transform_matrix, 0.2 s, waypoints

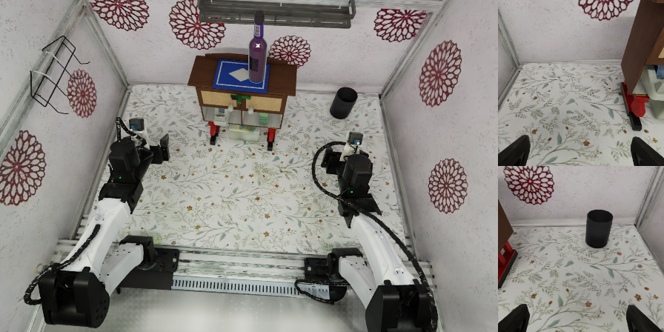R 339 -298 200, 94 -6 -34, -6 -100 0, 80. L 337 298 214, 94 -2 -34, -2 -100 0, 84. Camera -122 -21 935, 46 1 -89, 5 -100 1
right matrix: 0.336 -0.063 0.940 0.339 -0.023 -0.998 -0.059 -0.298 0.941 -0.002 -0.337 0.200; gripper: 0.080
left matrix: 0.340 -0.018 0.940 0.337 -0.005 -1.000 -0.017 0.298 0.940 0.001 -0.340 0.214; gripper: 0.084

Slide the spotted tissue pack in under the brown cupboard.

right matrix: 0.339 -0.010 0.941 0.335 0.002 -1.000 -0.012 -0.313 0.941 0.006 -0.339 0.215
left matrix: 0.342 -0.018 0.940 0.337 -0.005 -1.000 -0.017 0.298 0.940 0.001 -0.342 0.213; gripper: 0.085
